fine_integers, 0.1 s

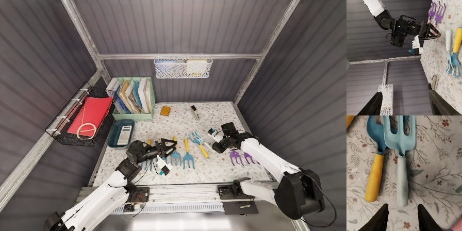R 253 -233 78, 26 21 -94, 60 -80 -1, 40. L 184 55 257, 30 -95 -5, 2 6 -100, 67. Camera -50 59 796, 63 -1 -78, -2 -100 -1
25344,-23255,7773,-28339,-9491,-4749,4018,18395,5453,25744,-2822,20978,-19827,6699

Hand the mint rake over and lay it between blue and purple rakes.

25488,-23053,6881,-28321,-9544,-4755,4138,18399,5456,25740,-2814,20984,-19841,6782
